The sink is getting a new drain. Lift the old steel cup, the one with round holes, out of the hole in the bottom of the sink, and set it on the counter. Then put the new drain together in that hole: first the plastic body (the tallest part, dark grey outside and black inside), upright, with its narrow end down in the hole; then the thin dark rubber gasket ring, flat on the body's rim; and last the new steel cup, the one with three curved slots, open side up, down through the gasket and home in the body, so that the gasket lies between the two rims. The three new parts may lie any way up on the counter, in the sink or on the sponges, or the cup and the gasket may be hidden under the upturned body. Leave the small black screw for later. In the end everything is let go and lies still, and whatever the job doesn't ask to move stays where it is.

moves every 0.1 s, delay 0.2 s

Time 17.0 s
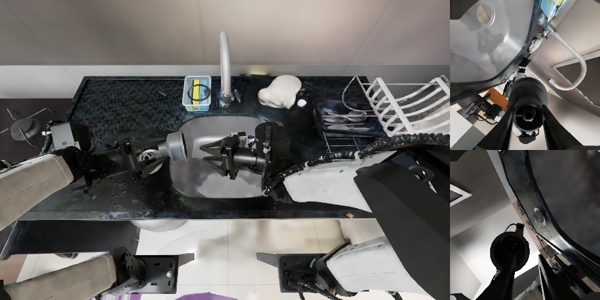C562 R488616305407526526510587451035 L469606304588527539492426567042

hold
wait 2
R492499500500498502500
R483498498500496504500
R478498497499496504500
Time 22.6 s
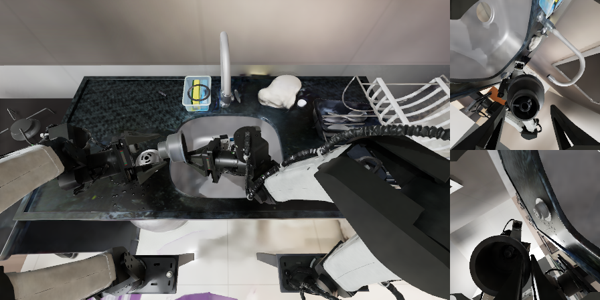C562 R476616302405522521510587451012 L467604302589526538494425566070

R523531511502505471500 L487501492499501502500
R525530516504507469500 L486506492497501504500
R528526521507508466500 L484512497497502513500
R532525523509508464500 L481515503498503522500
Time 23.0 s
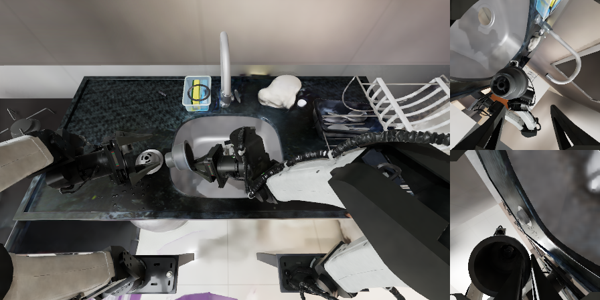C562 R481626300412543519528581449012 L463603302588526539494424565070

R535528523510508460500 L484516517502506532500
R537529523510507457500 L486517529504507538500
R538531523510507454500 L493518541506509543500
R538533522509506452500 L496518550507508545500
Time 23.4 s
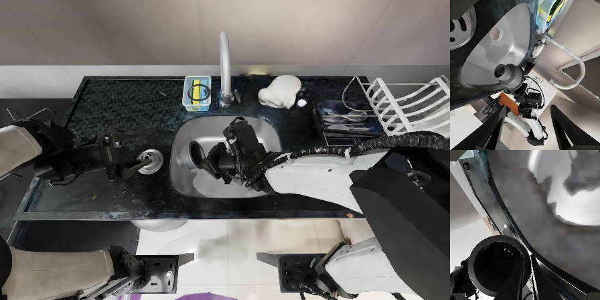C562 R488633306430566527549572450012 L458606305583541537510423563070

R542542522507506450500 L495520557507507546500
R549550522505506448500 L493522561507505546500
R554554524504506448500 L492526565506504546500
R555552526504506449500 L491528565506503546500
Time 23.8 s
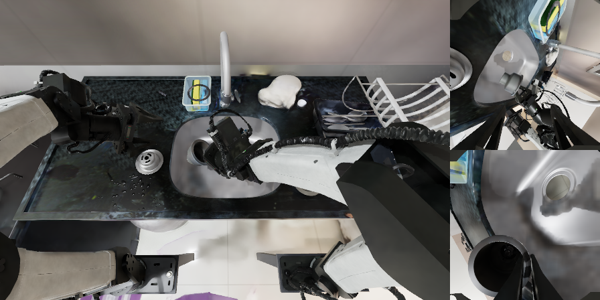C562 R493637311456582536567557453012 L460609316570564531544427552070

R551547526503505453500 L491525567507504547500
R547542524503504457500 L491521568508504548500
R538530518502502465500 L491518569509506547500
R532521513501502471500 L492517567509507547500
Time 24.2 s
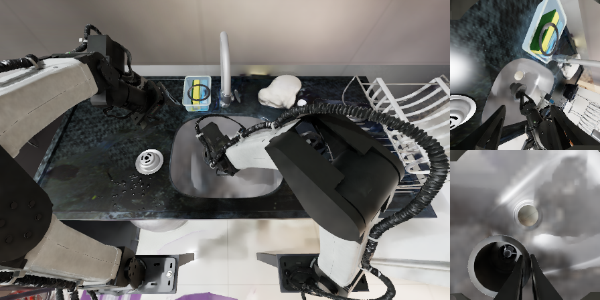C562 R504655319498592539583523449012 L464614338541586531577449538070

R526510507501501479500 L491516562508506544500
R522503503500500483500 L492515559507506542500
R520501500499500486500 L492514553508504537500
R519501499499500487500 L493513549509503533500
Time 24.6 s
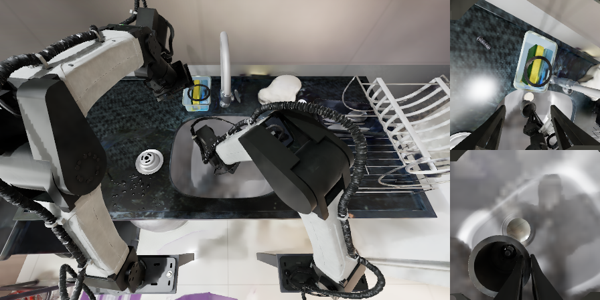C562 R508661324514591540584511447012 L468616358516591539593473526070

R517501499499500488500 L488521529505501526500
R517501499499500488500 L486528514501500521500
R516502498499500489500 L483525505499499516500
R513502497498500491500 L484519505500498513500
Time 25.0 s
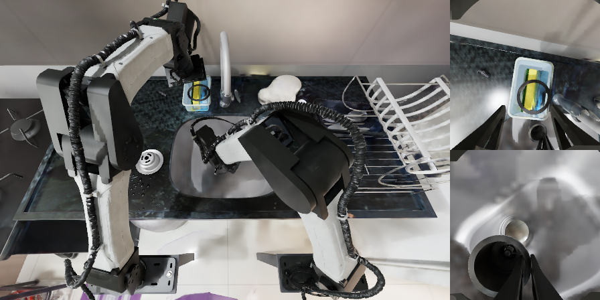C562 R509661324517590541585508447012 L471619374495588547599496516070

R510501496498500494500 L485516505501497511500
R506500498499500497500 L486515505501497510500
R503500499 L487515505501497509500
L487516505500498508500
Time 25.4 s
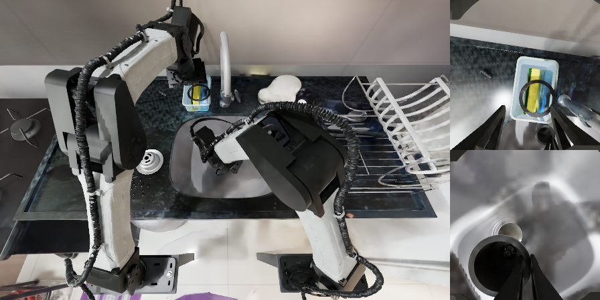C562 R512661324524589540585501448012 L470620374491588547599501516070

L489515504500498507500
L491513502500498506500
L494506501500499504500
L497499502
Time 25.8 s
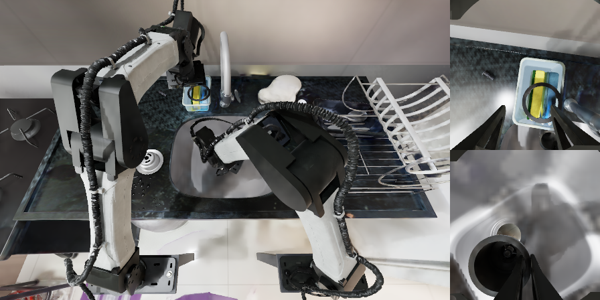C562 R513661323525588540585499448012 L468622375487587547599505516070

L499497502
L500497501
L501497501
L501498500
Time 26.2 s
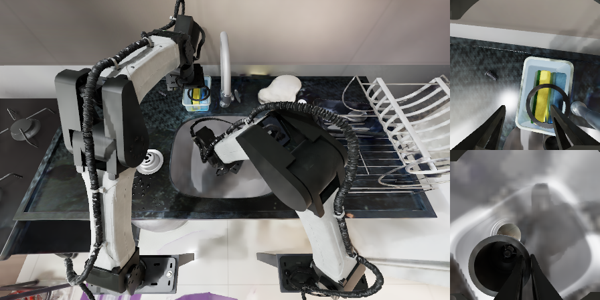C562 R513661323525588540585499448012 L466624375483587546598510517070

L501498500
L501498500
L501498500
L501498500
L501498500
L501498500
L501498500
L501498500
L501498500
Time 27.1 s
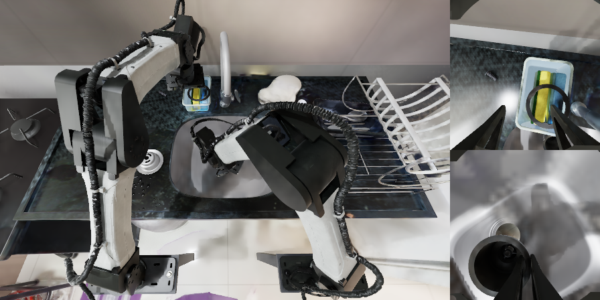C562 R513661323525588539585499448012 L466624375483587547598510517070

L501498500
L501498500
R500502505498499500500 L501498501501500499495
R501504511496498500500 L502499501501500499495
R501505519496499501500 L502500501501500498492
R501505527497500502500 L502501502501500497492
R501507524 L502503502502500497492
R500508518498500501500 L502506501502499496492
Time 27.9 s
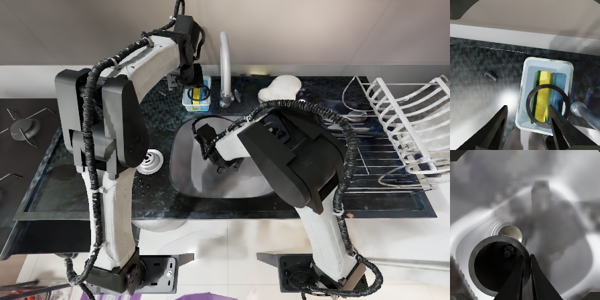C562 R513662326524589539585500448012 L466624375483587547598509517062

R499512510 L500510500501499496492
R498515505 L498514496500499496492
R498517504 L496514496500499496492
R497518505 L495515495500498497492
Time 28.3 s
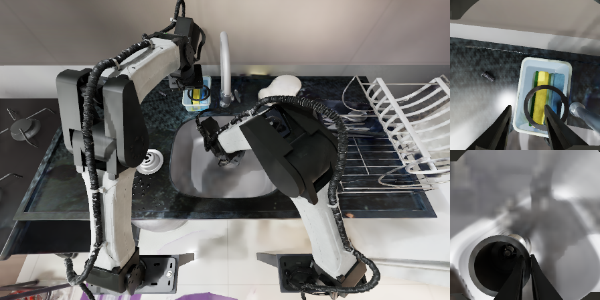C562 R514664331523590538585500447012 L467626376485587547598507516050

R497517506 L494510496501498497492
R496516507500500501500 L494507496501498498492
R495511508 L495502497502498498492
R495507509 L495500496501498498492
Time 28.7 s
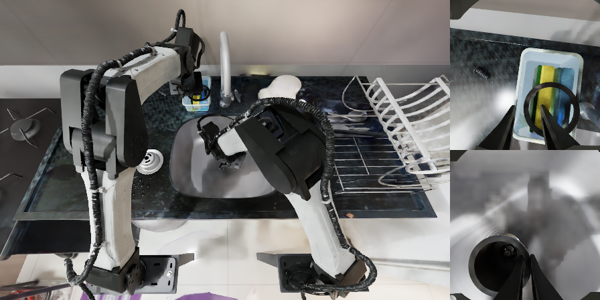C562 R515669329525590535585497447012 L467632374487588546598506516038

R495503510 L495500494500498498492
R495502510502500503500 L496500494499498499493
R495502509 L496500493
R495502509 L496499494
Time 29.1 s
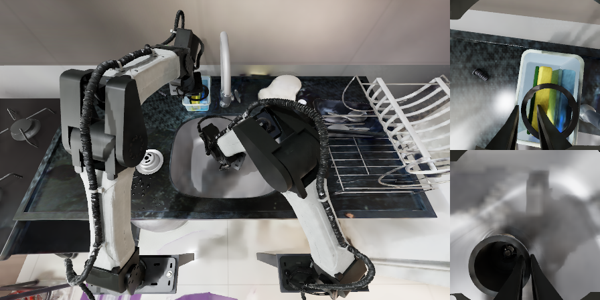C562 R515671329526590534585496447012 L467632375487587547598506516027

R496502507 L496499494
R497502505 L496498494
R499501502 L497498495
L498498497
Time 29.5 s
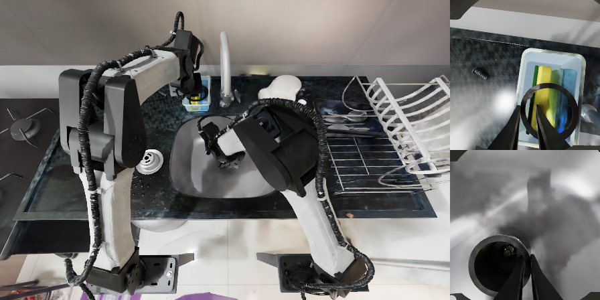C562 R514671331524590536585498447012 L467633374487587547598505517024

L499498498
L499498498
L499498498
hold
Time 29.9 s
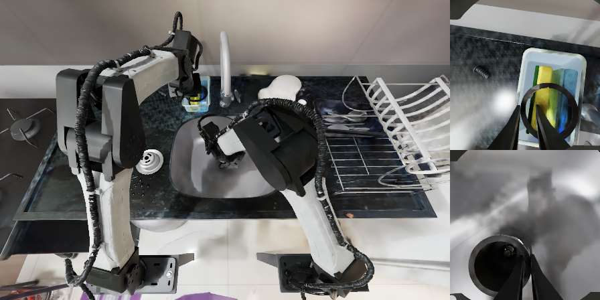C562 R514671331523590536585499447012 L466633374487588547598505518024

hold
hold
hold
hold
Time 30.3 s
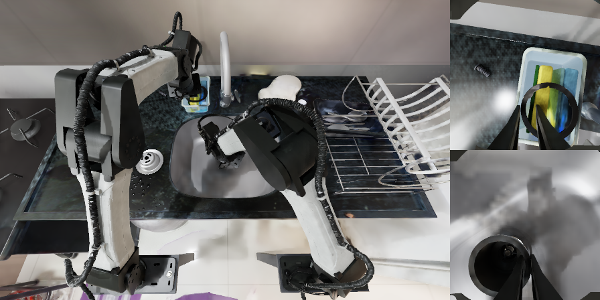C562 R514671331523590536585499447012 L466632373487588546598505518024

L501499502
hold
L501499501
hold
L501499501
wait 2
L500498500
L500497499
L500494500
L500492500
L501490503
L501487506
L502487508
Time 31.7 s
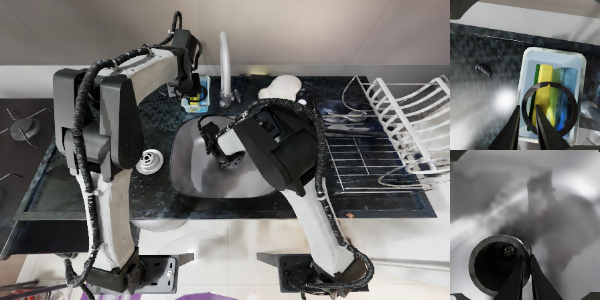C562 R514671331523590536585499447012 L466632372487588545598505518024

L502490508
L501496506
L501498505
L501498506
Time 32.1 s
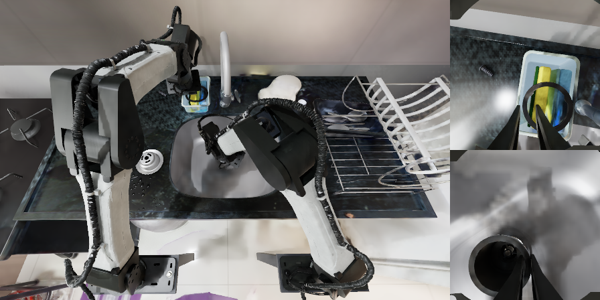C562 R514671331523590536585499447012 L466629373487588545598505518024

L501498506
L501498506
L501500505
L501502503
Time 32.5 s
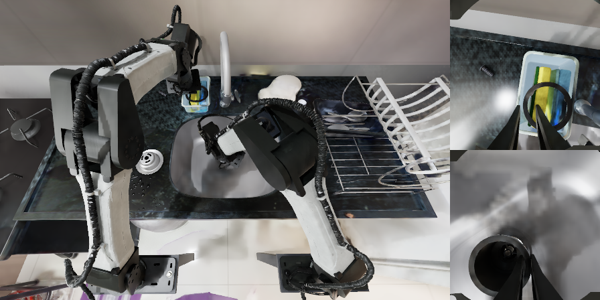C562 R514671331523590536585499447012 L466628373487588545598505518024

L500505502
L500507500
L500507500
L500506500
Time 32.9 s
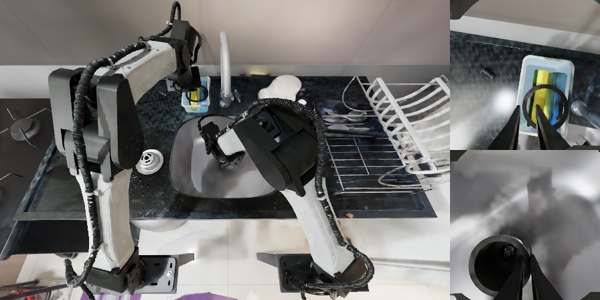C562 R514671331523590536585499447012 L466627374487587547598505518024

L500506500
L500506500
L500506500
L500505500
L500503500
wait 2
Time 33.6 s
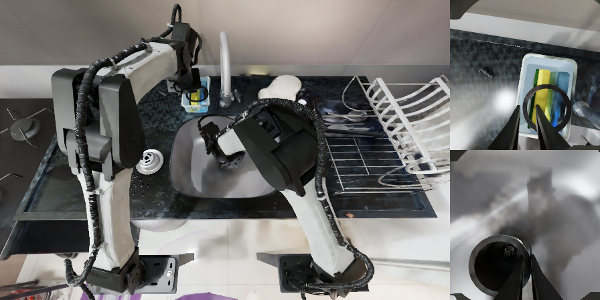C562 R514671331523590536585499447012 L466628374487588546598505518024

hold
L501500502503501499495
L501501504505501498495
L499506499504501498500
L497508493
L496503492
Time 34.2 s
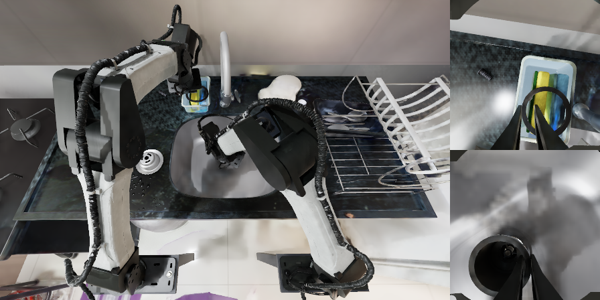C562 R514671331523590536585499447012 L466629375488587548598504518020

L497498490501501500500
L497498490
L497498490
L497498490
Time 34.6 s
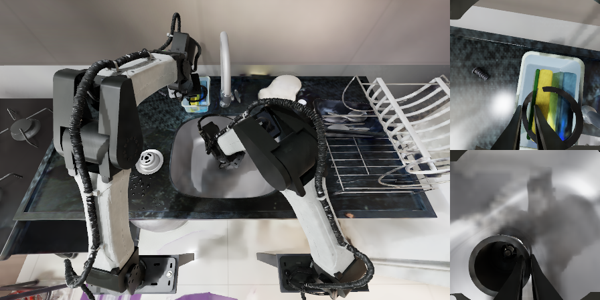C562 R514671331523590536585499447012 L466633375489586550598502518020

L497498490
L497498489
L497498490
L498498491
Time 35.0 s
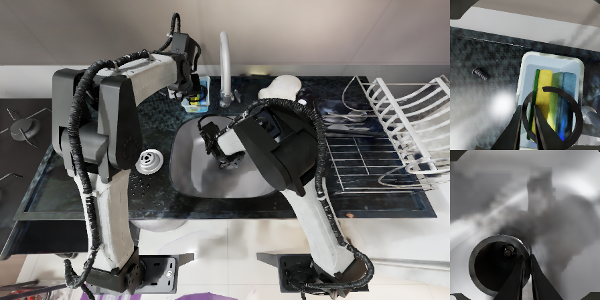C562 R514671331523590536585499447012 L466633375489586550598502518020

L500498494
L500498494
L500498495
L500498497
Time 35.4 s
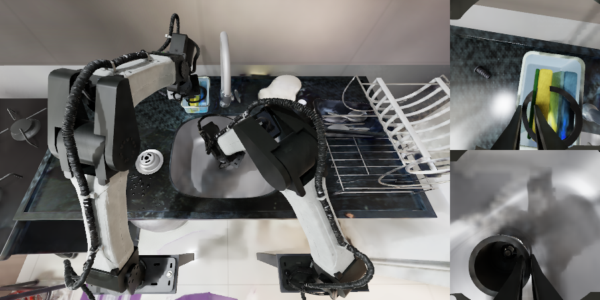C562 R514671331523590536585499447012 L465633373489586550598503518020

hold
hold
hold
L501498501
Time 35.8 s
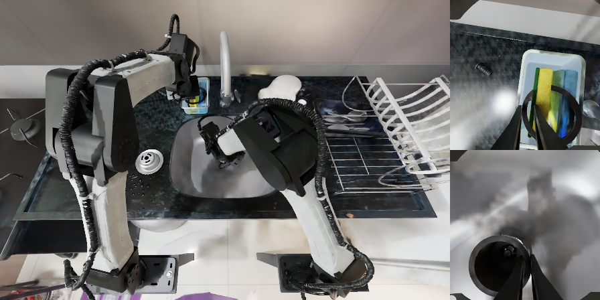C562 R514671331523590536585499447012 L465633372489587548598503517020

L501498501
L501498501
hold
L501499501
L501499501
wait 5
L501496502
L501494502502500499500
L501492502
L501490502
L501491503
L501492503
L501492504503499499500
L501492505503499499500
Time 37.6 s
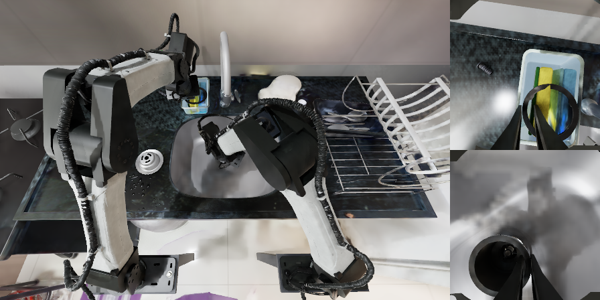C562 R514671331523590536585499447012 L465632371489587548598503517020

L501492505503499499500
L501493505503500499500
L501493505503500499500
L501493505
L501495504
L500496504
L500497504
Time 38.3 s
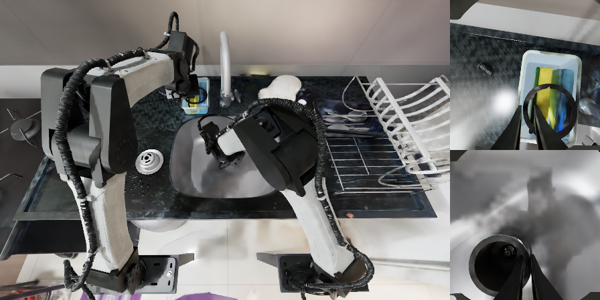C562 R514671331523590536585499447012 L465631371489587548598503517020

L500498504
L500498504
L500499503
L500499502
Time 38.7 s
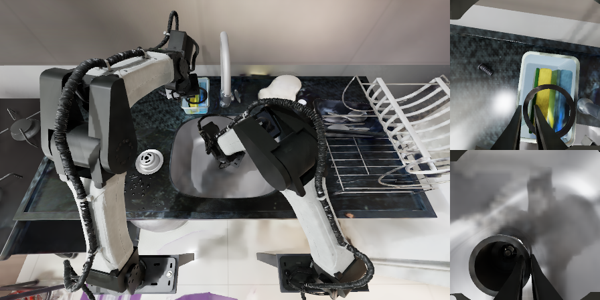C562 R514671331523590536585499447012 L465631372489587549598503517020

hold
hold
hold
L498500501
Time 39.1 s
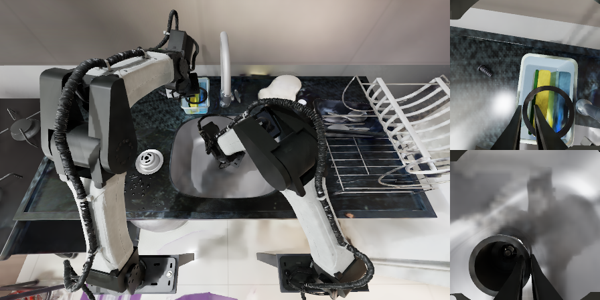C562 R514671331523590536585499447012 L465630372490586550599502517020

L496500501500499500500
L495500501
L495500501
L496500501
L497500501
L498500500
hold
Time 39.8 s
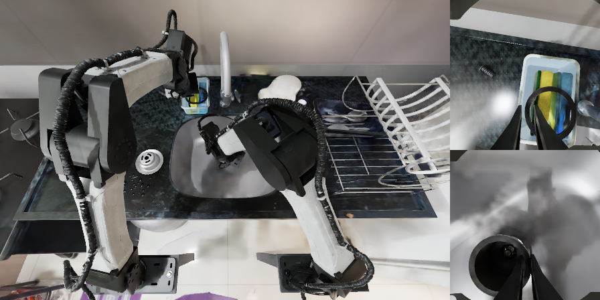C562 R514671331523590536585499447012 L465630372489586550598502518020

hold
hold
hold
hold
hold
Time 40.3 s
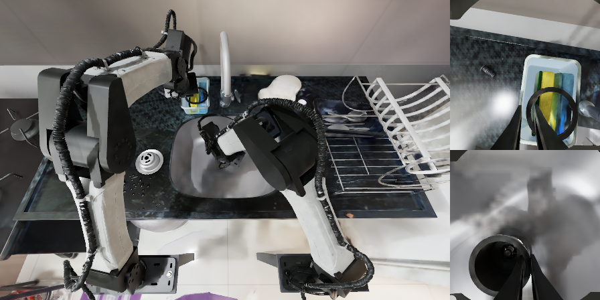C562 R514671331523590536585499447012 L464630373489586550598502518020

L500503500
L500505500499500501500
L500507499
L500509498
L500509498
L500509498
L500510497497500501500
L500510497497500501500
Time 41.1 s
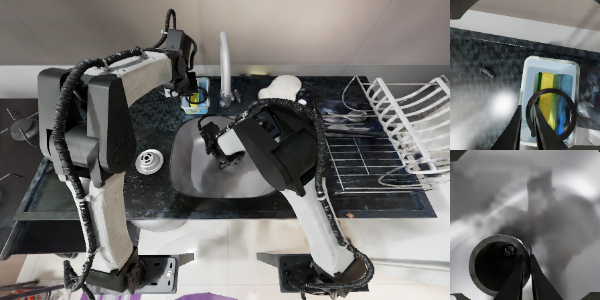C562 R514671331523590536585499447012 L464630373489586551598502518020

L500510497497500501500
L500509497497500500500
L500509497497500500500
L500509497
L500509497
L500509497
L500509497
L500508497
L500507498
L500503499
hold
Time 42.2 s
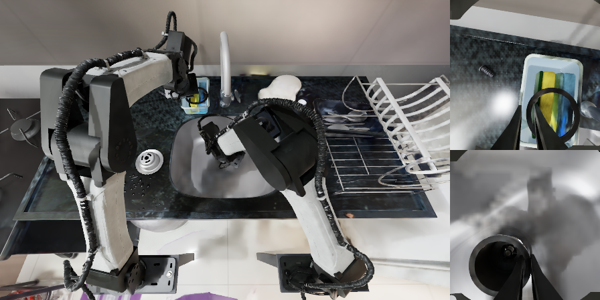C562 R514671331523590536585499447012 L464631373489586550598502518020

hold
hold
R500500500500500499526 L500500500500500500495
R500500500500500500526 L500500500500500500495
R500500500500500500515 L500500500500500500492
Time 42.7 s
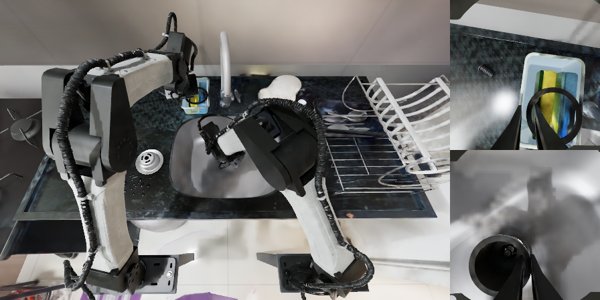C562 R514671331523590536585499447012 L464632372489587549598502518020

L500500500500500500493
L500500500500500500495
L500499501501500500495
L500498502501500500495
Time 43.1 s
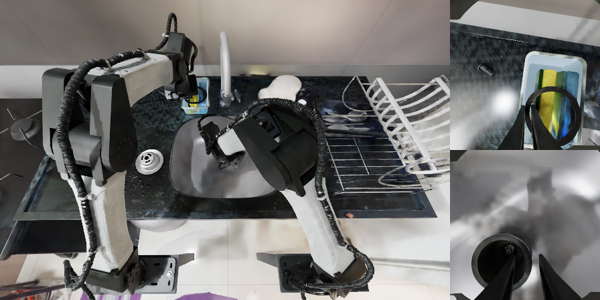C562 R514671331523590536585499447037 L464632372489587548598503518010

L500498502501500500495
L500498502501500500506
L500498502
L501498501
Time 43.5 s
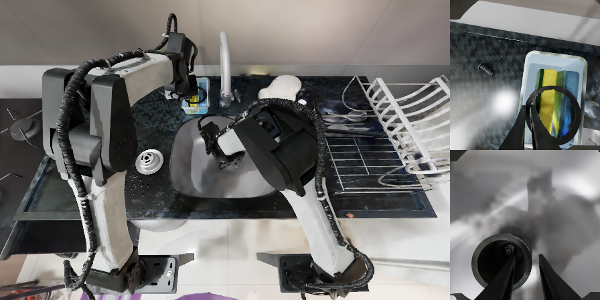C562 R514671331523590536585499447037 L464632372489587548598503518009

L501498501
L501499501
L501499501
L501499501
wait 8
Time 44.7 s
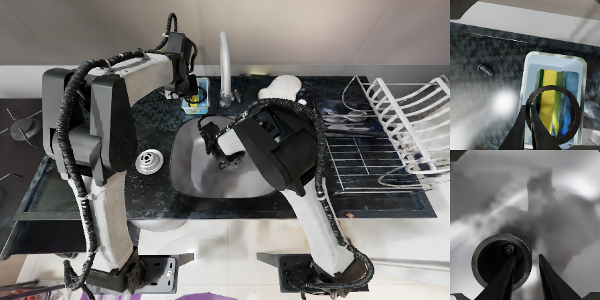C562 R514671331523590536585499447037 L464632372489587548598503518009

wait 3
R500487501500499499500 L500490497498500500500
R500475502 L500480494497500500500
R502463500503497498500 L503463501501501498500
R504452498506496499500 L505448510507502496500
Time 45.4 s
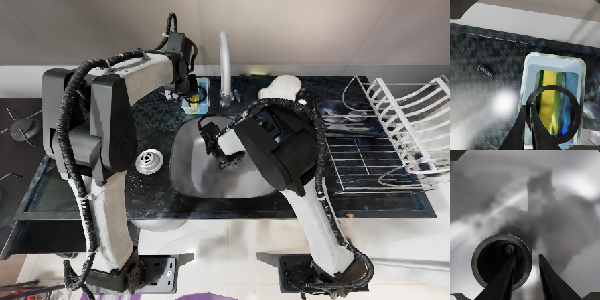C562 R514671331524590535585498447037 L464632372489587548598503518009

R515442484507495498500 L508451499510503493500
R528442467505494496500 L510457484511504492500
R537444458503494494500 L512465467511503491500
R537445457502494495500 L516468464513502490500
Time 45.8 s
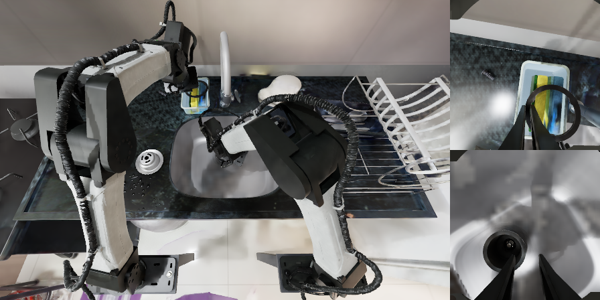C562 R516662330523590538586499449037 L465626374491586551599500517009

R536444460500494495500 L518475464515501490500
R538443459498495495500 L522482465515501490500
R540441463496496495500 L522490464516499490500
R543440464495496495500 L521495466517497490500
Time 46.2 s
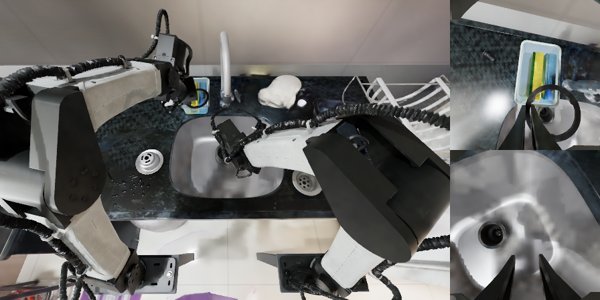C562 R527643316523588542589499454037 L468624358498584555598492515009

R544439469495497495500 L520506464516494491500
R543440470494497496500 L519515463514491492500
R539446474495497497500 L514531463509488497500
R532447481497498499500 L510544464504486501500
